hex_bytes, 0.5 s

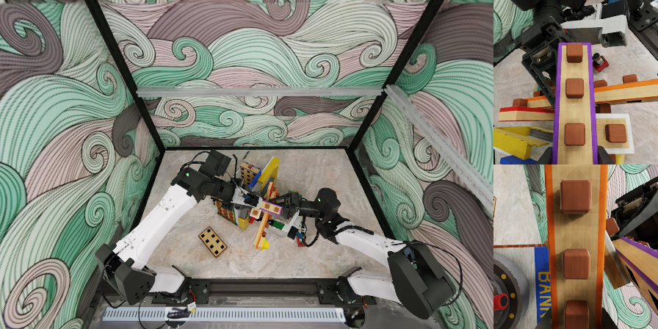R 84 638 352, -99 1 14, -1 -100 4, 31. L 12 586 336, 76 65 4, -33 44 -83, 31. Camera 876, -1 76 65, 100 1 0

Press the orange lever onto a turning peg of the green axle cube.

800800800800800800FFF71E8117538137CD7F3FFF
